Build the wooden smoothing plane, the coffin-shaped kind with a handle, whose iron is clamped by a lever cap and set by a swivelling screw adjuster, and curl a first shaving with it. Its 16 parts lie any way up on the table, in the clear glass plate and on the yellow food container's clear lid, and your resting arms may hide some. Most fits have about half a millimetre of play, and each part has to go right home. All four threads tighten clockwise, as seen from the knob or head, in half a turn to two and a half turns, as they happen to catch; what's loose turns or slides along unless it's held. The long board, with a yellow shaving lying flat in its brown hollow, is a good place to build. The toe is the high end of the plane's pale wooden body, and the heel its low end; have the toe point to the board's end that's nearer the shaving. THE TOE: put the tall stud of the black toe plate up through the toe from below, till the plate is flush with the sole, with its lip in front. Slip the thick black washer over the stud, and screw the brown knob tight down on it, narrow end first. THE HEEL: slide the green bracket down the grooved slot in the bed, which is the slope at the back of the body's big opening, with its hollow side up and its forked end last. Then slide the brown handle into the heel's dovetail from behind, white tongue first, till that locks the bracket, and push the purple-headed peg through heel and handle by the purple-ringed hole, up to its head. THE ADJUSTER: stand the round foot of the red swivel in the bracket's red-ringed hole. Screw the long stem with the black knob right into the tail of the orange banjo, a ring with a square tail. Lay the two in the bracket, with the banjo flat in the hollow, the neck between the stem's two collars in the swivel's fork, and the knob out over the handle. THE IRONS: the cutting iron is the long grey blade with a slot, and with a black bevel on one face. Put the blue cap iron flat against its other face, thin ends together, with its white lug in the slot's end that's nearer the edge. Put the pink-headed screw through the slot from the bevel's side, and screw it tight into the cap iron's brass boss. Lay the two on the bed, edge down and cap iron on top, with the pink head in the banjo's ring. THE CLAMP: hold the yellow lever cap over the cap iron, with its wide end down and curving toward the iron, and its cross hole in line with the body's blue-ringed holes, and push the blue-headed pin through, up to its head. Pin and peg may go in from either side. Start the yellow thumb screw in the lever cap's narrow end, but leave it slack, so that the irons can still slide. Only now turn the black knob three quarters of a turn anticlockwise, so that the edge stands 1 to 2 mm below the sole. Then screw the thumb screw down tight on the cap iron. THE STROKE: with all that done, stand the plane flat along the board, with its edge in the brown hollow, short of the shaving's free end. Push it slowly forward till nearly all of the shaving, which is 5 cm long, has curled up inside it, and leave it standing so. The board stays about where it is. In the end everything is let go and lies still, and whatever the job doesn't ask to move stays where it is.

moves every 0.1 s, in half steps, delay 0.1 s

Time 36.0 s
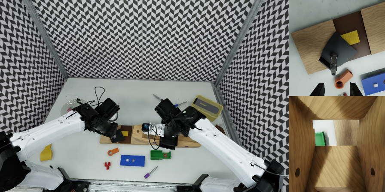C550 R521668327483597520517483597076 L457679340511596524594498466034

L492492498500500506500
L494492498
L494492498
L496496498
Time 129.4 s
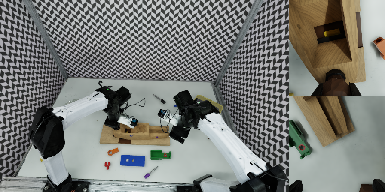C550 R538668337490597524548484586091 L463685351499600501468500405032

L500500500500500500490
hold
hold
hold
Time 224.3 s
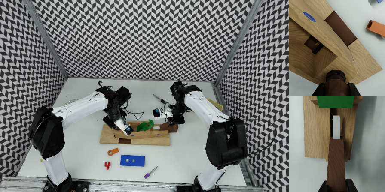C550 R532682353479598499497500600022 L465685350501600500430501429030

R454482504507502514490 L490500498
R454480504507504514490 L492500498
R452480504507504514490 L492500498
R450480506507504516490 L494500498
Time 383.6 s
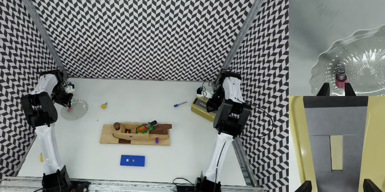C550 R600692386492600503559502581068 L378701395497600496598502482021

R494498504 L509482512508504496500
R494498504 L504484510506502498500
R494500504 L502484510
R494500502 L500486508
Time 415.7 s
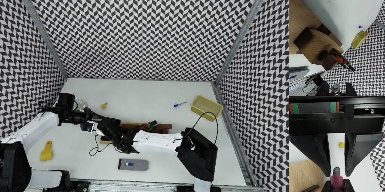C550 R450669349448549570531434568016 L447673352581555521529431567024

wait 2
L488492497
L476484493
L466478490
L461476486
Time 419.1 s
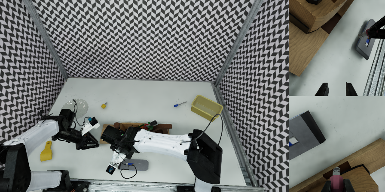C550 R472689320479595522411472536016 L441689327571570496539455420024

R560524443478464465490 L494518464510524504500
R558524447479466467490 L497514468504516502500
R554522450481470469490 L497510472498508502500
R554520452481472471490 L499510472494504502500
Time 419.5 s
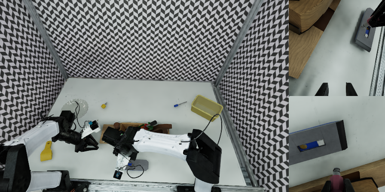C550 R476692316486598513404483523016 L441690326570571494531462413024

R552516454481474473490 L499510474492502502500
R546512460483480477490 L499510474492502502500
R544514462485484479490 L497508478494502502500
R542518464485486479490 L497504486
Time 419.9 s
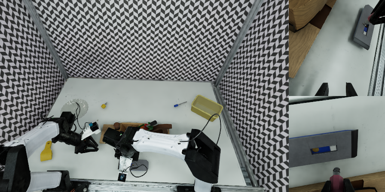C550 R478693313490599509402489515016 L441691324570571492531460413024

R542520464485486479490 L500502492
R546524462485486477490
R544522464485488479490
R545518466487492481490
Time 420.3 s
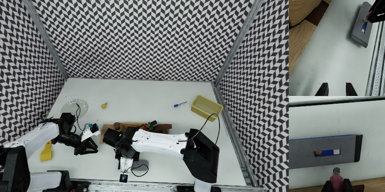C550 R479694312491599507401491510016 L441691323569571491531460414024

R545516468487494481490
R545516468489494480490
R545516470489496480490
R545516470489496480490
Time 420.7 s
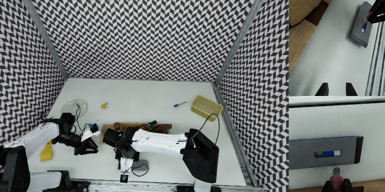C550 R479694312492600506401491509016 L441691322569571491530460414024

R541514472489496482490
R531508477491496486490
R519504485496498490490
R510500494
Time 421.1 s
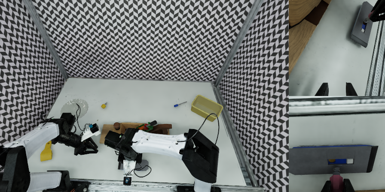C550 R484696309499600501400499508016 L441691322569571491530460414024

R504500498
hold
hold
hold
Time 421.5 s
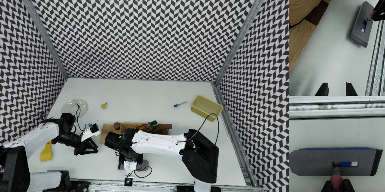C550 R484696308500600501400500507016 L441691323569571492530460413024

hold
hold
hold
hold
hold
R498498502
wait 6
R498502500
R498504498
R498508498
R500510498
R502512500
R504516500
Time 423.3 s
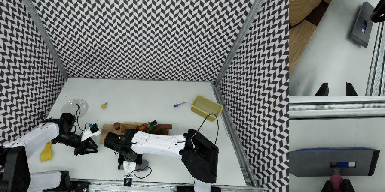C550 R483696308499600502400499507016 L441691323569571492530460413024

R506514498
R506514498
R506510498
R506510498
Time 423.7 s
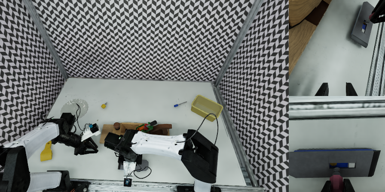C550 R483697308499600502400499507016 L441691323569571492530460413024

R506510498
R506510498
R506508498
R504504500
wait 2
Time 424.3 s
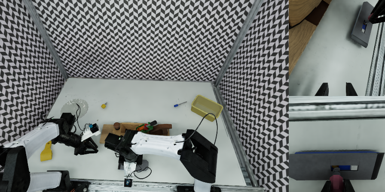C550 R484698308500600501400500507016 L441691323569571492530460413024

hold
R504500500
R506500498
R504502498
R504504500
R500504500
R500506500
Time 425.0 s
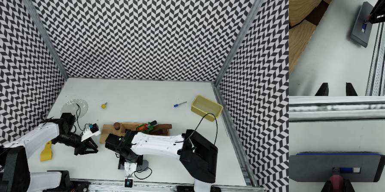C550 R485699308501600501400500507016 L441691323569571492530460413024

R500506500
R498506500
hold
hold
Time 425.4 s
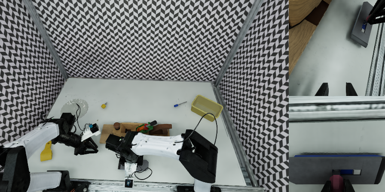C550 R485700308500600501400500507016 L441691323569571492530460413024

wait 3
R500502500
R500504500
R500506500
R500506500
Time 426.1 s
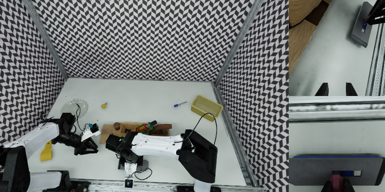C550 R485701308500600501400500507016 L441691323569571492530460413024

R500506500
R500506500
R500508500
R500500500
hold
R500498500
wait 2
R500500500
R500500500500548502490
R500500500500596502490
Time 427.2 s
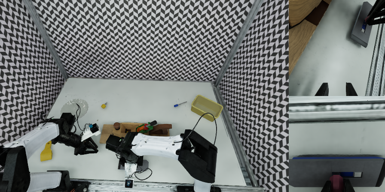C550 R485701308500600501401500511016 L441691323569571492530460413024

R500500500498634504490
R500500500498654504490
R500500500498664504490
R500500500498670504490
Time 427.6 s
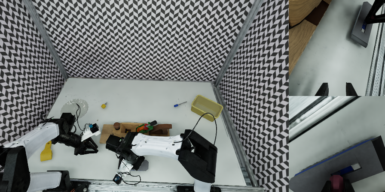C550 R485701308499600501429498571016 L441691323569571492530460413024

R500502500498624502490
R500502500500578502490
R500502500500588502490
R500500500498616504490
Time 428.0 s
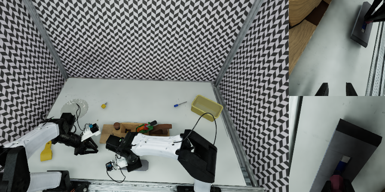C550 R485701308499600502475498597016 L441691323569571492530460413024

R500500500498644504490
R500500500498658504490
R500500500498666504490
R500500500498670504490
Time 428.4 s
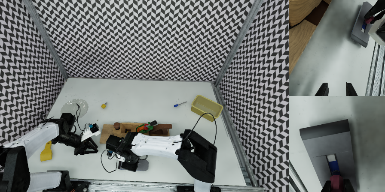C550 R485701308499600502544499590016 L441691323569571492530460413024

R500500500498626504490
R500502500500578502490
R500502500500588502490
R500502500498616504490
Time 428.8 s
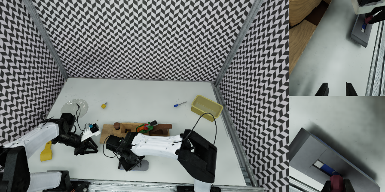C550 R486701308499600503584499554016 L441691323569571492530460413024

R500502500498644504490
R500500500498660504490
R498500500498668504490
R500500500498672504490
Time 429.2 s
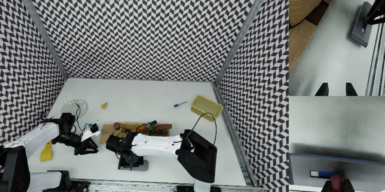C550 R486702308499600503599501486016 L441691323569571492530460413024

R500500500498624504490
R498500500500578502490
R498500500500540502490
R500500500500520502490
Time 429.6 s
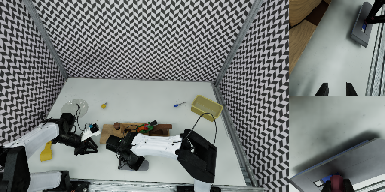C550 R486702307500600503580502440016 L441691323569571492530460413024

R500498500500510500490
hold
hold
hold
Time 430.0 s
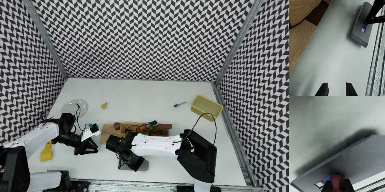C550 R486702307500600503577502436016 L441691323569571492530460413024

hold
R500498500500498500514
R500498500500498500512
R500498500500498500510
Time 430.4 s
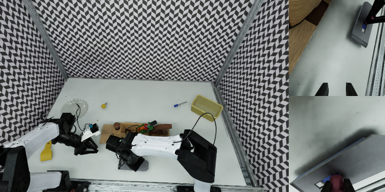C550 R486702307500600503577502436028 L441691323569571492530460413024

hold
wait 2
R500498500500454500500
R500500500502410498500
R500500500502374498500
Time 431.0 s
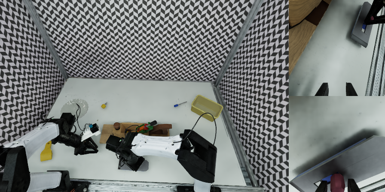C550 R486702307500600502586502448028 L441691323569571492530460413024

R500500500502356496500
R500500500502346496500
R500498500502342496500
R498500500502340496500
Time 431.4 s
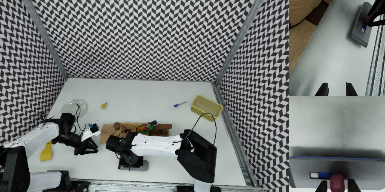C550 R486702308500600502599500515028 L441691323569571492530460413024

R498500502502338498500
R496498502502338498500
R496500502502336498500
R496498502502336498500
